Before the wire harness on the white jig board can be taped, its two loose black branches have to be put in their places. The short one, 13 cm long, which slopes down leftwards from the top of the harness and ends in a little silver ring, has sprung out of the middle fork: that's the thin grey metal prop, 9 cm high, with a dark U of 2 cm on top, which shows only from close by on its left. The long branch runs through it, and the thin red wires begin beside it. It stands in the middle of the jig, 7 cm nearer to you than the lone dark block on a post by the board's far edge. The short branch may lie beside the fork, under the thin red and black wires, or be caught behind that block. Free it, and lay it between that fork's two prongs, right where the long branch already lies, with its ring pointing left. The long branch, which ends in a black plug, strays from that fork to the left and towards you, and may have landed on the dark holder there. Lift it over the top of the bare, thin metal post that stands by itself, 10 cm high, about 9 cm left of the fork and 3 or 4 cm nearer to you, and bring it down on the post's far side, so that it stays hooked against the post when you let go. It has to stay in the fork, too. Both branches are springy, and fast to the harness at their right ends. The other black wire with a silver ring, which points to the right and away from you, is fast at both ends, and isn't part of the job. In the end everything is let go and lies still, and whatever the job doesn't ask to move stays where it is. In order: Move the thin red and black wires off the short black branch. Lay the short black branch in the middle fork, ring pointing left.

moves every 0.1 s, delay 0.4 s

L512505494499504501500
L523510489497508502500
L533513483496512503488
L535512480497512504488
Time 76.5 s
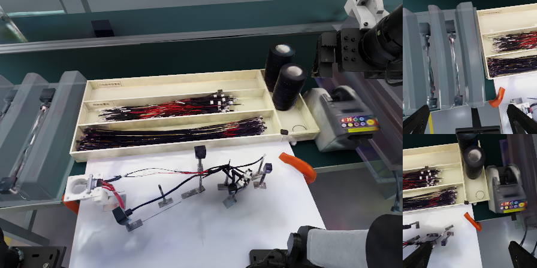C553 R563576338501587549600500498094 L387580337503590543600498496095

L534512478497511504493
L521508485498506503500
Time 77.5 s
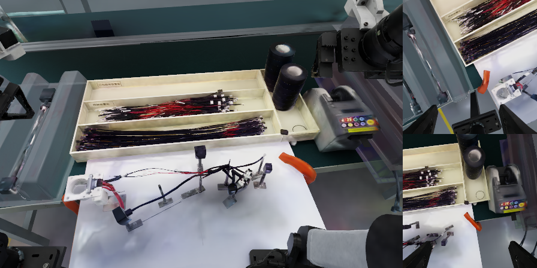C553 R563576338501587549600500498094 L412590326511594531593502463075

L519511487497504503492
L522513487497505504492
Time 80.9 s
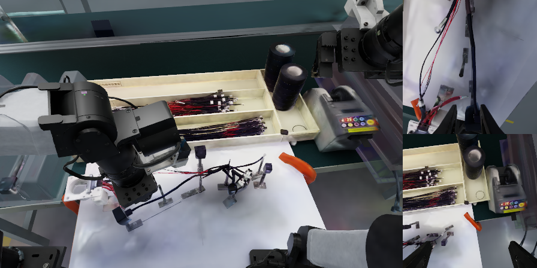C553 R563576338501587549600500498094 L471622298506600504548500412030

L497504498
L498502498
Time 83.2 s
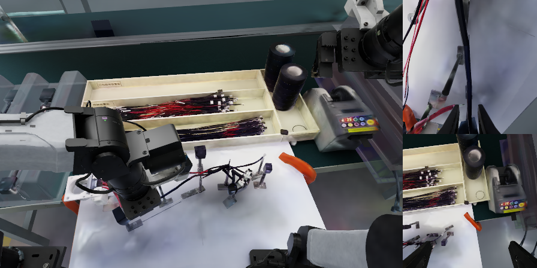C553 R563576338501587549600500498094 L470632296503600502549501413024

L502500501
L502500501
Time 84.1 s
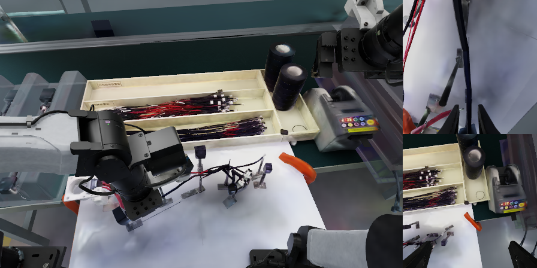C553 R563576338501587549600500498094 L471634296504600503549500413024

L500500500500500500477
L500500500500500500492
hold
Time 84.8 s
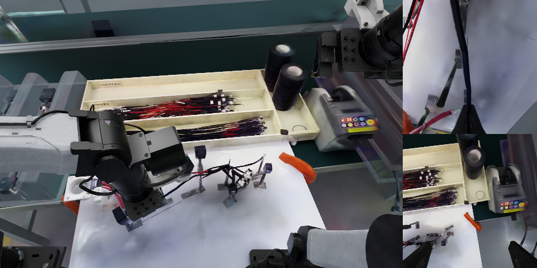C553 R563576338501587549600500498094 L471634296505600502549499413004

L502485506508505486497
L505475509511508481497
L504469514509512485497
L504467519507515489497
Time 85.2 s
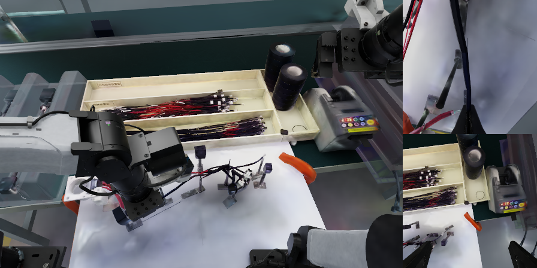C553 R563576338501587549600500498094 L472634296506600502549499413004

L499475524505516494497
L499481526504516494497
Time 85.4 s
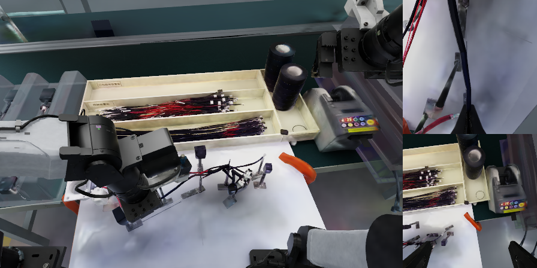C553 R563576338501587549600500498094 L472634296512599505548498412004

L499490522504514493497
L497497522505510493497
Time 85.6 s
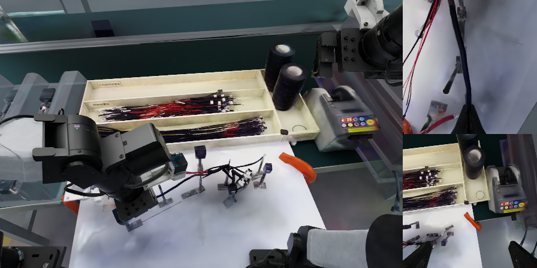C553 R563576338501587549600500498094 L472630297519598508544498410004

L496505518507505493497
L496511516509501494497
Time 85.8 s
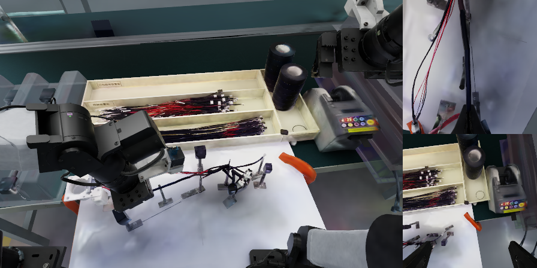C553 R563576338501587549600500498094 L470629300520598506538498408004

L495514515509498496497
L496512514508496498497
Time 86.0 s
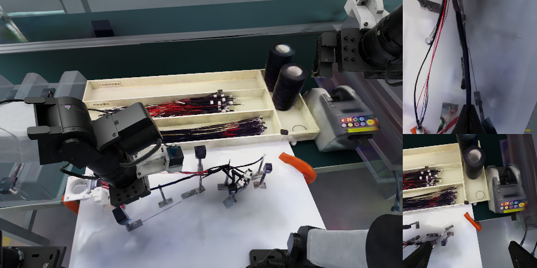C553 R563576338501587549600500498094 L470629301523597501531494405004

L497507513508496498497
L497504512508496498497
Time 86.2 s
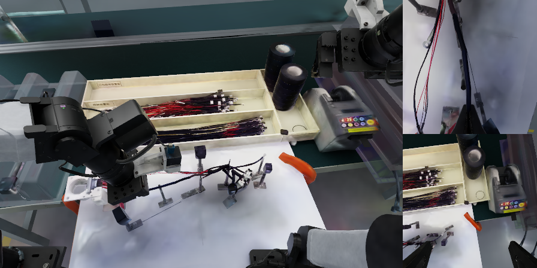C553 R563576338501587549600500498094 L470630301527596500527492404004

L497503511508495498497
L496502510507495499497
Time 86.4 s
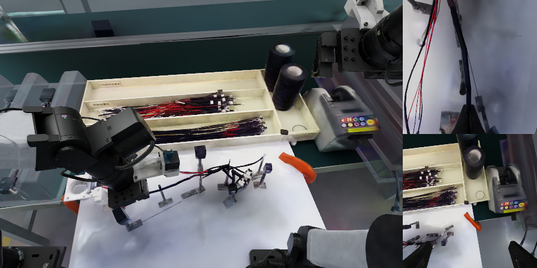C553 R563576338501587549600500498094 L470634301529596501527493404004

L496502509507495499497
L496502509506495499497
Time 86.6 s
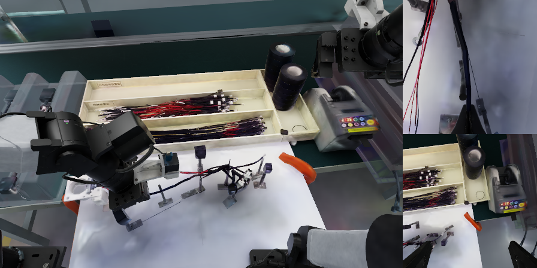C553 R563576338501587549600500498094 L470636301530595501527493404004

L496500509506496500497
L496497509506496500497
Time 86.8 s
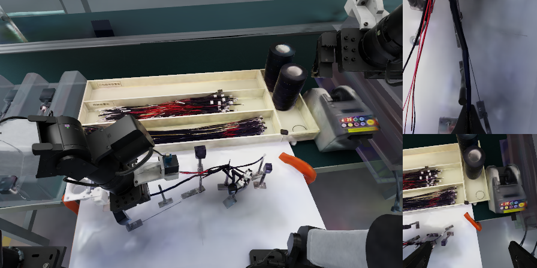C553 R563576338501587549600500498094 L470637301531595503527494404004

L495496509505496501497
L495496509505497501497
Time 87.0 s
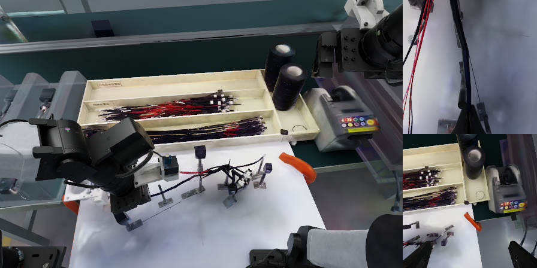C553 R563576338501587549600500498094 L470638301532595504528494404004

L495496509505497501497
L495496509505497500497
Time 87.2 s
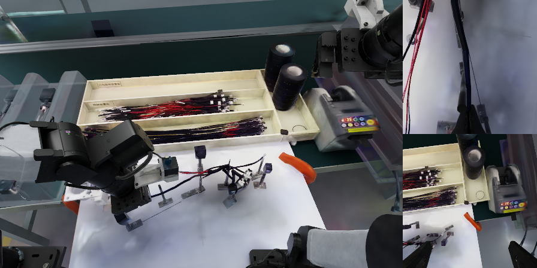C553 R563576338501587549600500498094 L470639301532595504529495404004

L495496508505497500497
L496496508505497501497
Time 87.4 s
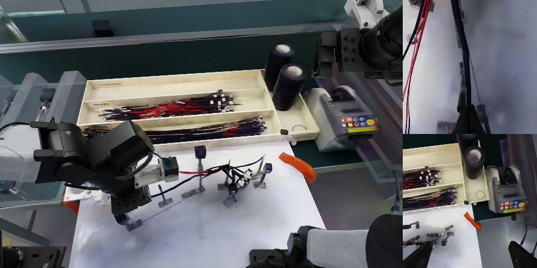C553 R563576338501587549600500498094 L470639301532595504529495404004

L496496508504497501497
L496497508503497501497
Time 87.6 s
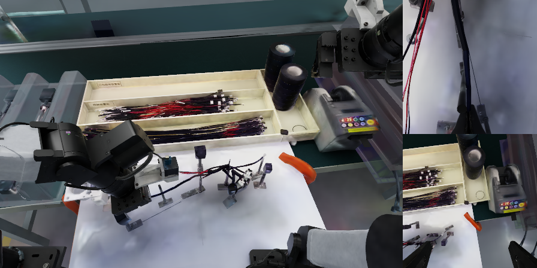C553 R563576338501587549600500498094 L470639301532595504529495404004

L496497507503497501497
L496497507503497501497
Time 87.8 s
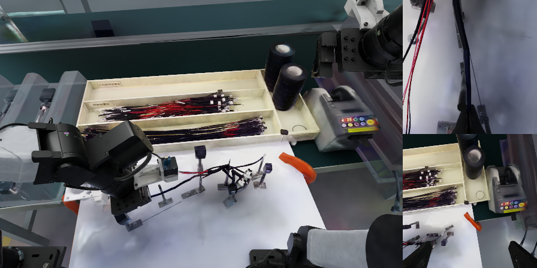C553 R563576338501587549600500498094 L470639301532594505529496404004

L498494503503496501497
L500490498503494501497
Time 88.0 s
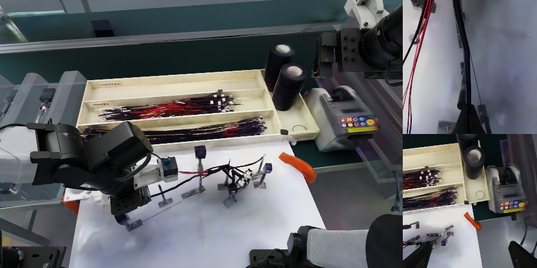C553 R563576338501587549600500498094 L470638301532594506529496404004

L504482494503492501497
L507475490501491500497
L510467492500493498497
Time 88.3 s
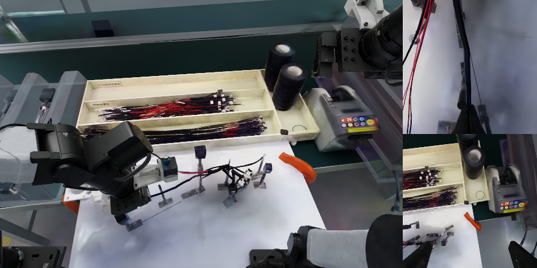C553 R563576338501587549600500498094 L470638301532594506529496404004

L512464493499495496497
L515463496498500495497
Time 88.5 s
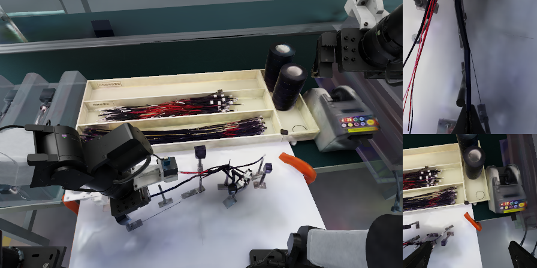C553 R563576338501587549600500498094 L470637300531594509532499405004

L516462499497504496497
L514473497496505496497
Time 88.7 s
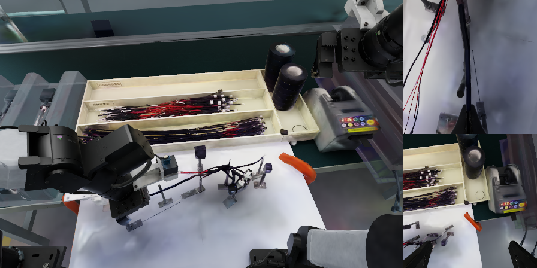C553 R563576338501587549600500498094 L470634300529595514537502407004

L511485493495506497497
L505498488494507500497
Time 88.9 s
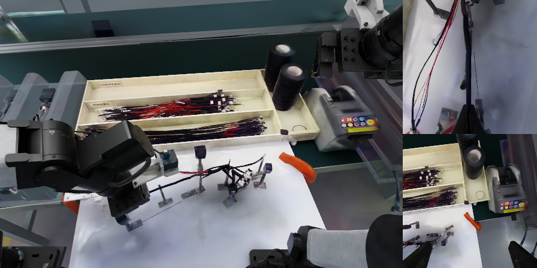C553 R563576338501587549600500498094 L471629300529594516540504408004

L505500487494507500497
L505499488494506499497
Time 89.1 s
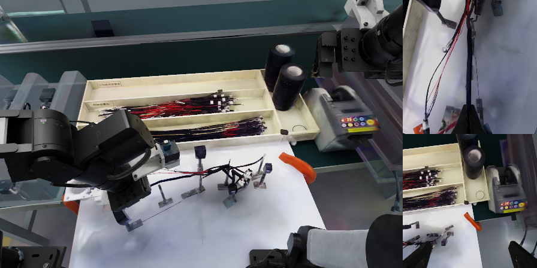C553 R563576338501587549600500498094 L473623302531593518541504409004

L506499488494506499497
L506498489495506499497
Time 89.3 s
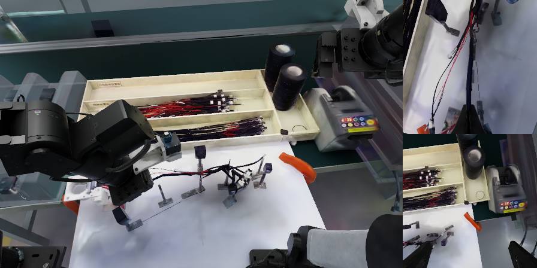C553 R563576338501587549600500498094 L474621303532593519542504409004

L505498491496505499497
L504498492497503499497
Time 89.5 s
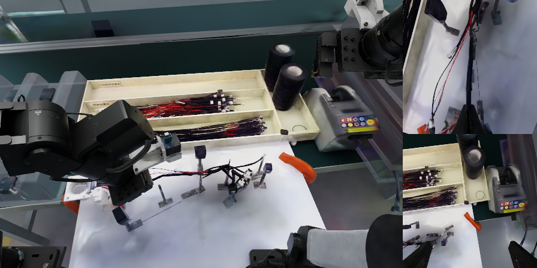C553 R563576338501587549600500498094 L473621303532593519541504409004

L503499494498502499497
L503499497
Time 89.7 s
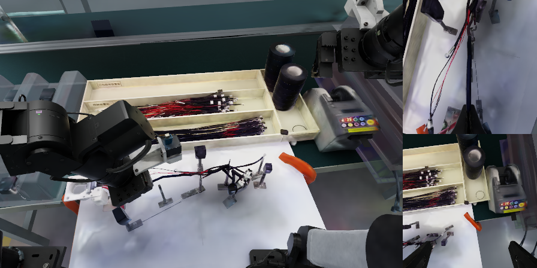C553 R563576338501587549600500498094 L474622302532593517540503408004

L501499499
L501499499
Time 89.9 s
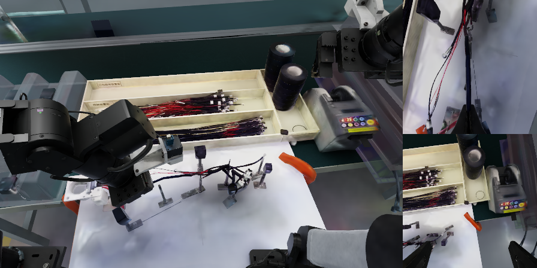C553 R563576338501587549600500498094 L474621302532593515538502408004

hold
hold
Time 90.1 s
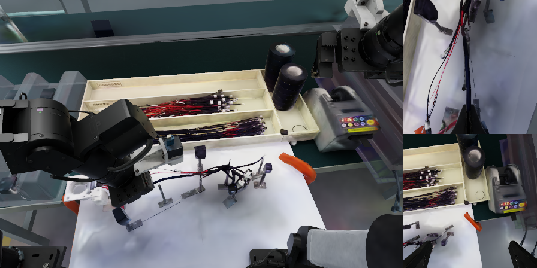C553 R563576338501587549600500498094 L474621301533593514538501407004

L498500506500503500497
L496501512500505500497
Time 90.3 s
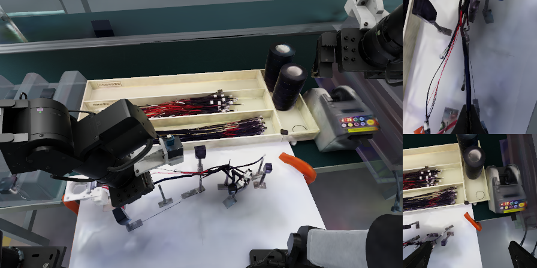C553 R563576338501587549600500498094 L474621301533593514537501407004

L493506516500509500497
L490511519500510500497
L489519513500509500497
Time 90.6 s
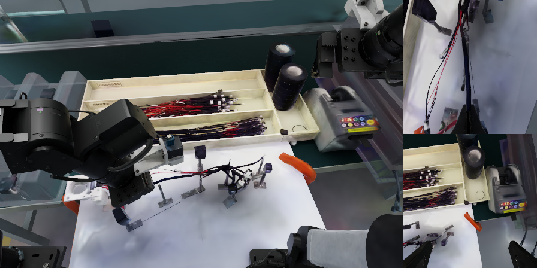C553 R563576338501587549600500498094 L474621301533593514537500407004

L489528506501506500497
L490532500501502500497
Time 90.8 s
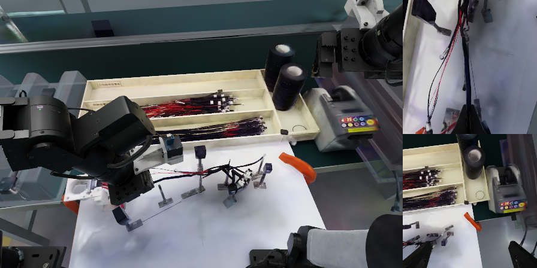C553 R563576338501587549600500498094 L473621303533594512534500406004

L495528500
L499520502503498497497
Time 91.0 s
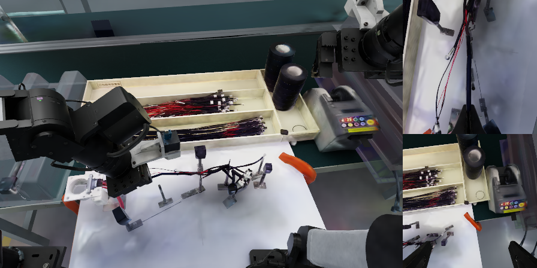C553 R563576338501587549600500498094 L472622305534593510531499405004

L500513503503498497497
L501511502503497497497
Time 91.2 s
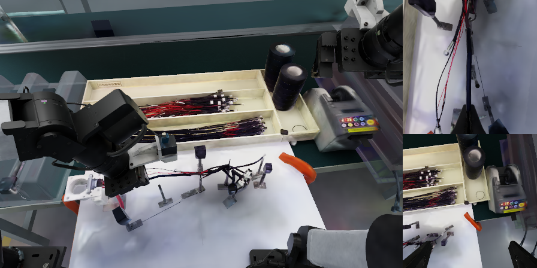C553 R563576338501587549600500498094 L470626305533594508528498404004

L501510502503496497497
L501511501503496497497
